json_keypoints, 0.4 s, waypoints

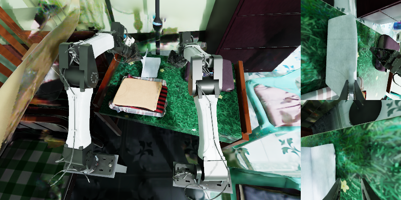R 615 -81 43, 43 42 -80, -10 -86 -50, 34. L 566 92 117, 34 -57 -75, 7 -78 63, 9. Camera -17 -60 686, 48 10 -87, 11 -99 -5
{"right": {"points": [562.8, -130.9, 138.7, 617.2, -58.0, 56.0, 611.9, -104.2, 29.2]}, "left": {"points": [526.1, 160.6, 206.6, 567.3, 80.6, 125.9, 565.3, 103.1, 107.8]}}

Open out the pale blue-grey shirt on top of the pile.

{"right": {"points": [558.0, -74.9, 134.0, 613.9, -2.5, 51.8, 608.4, -48.5, 25.0]}, "left": {"points": [526.5, 161.4, 208.5, 567.7, 85.0, 125.0, 566.5, 100.5, 112.5]}}
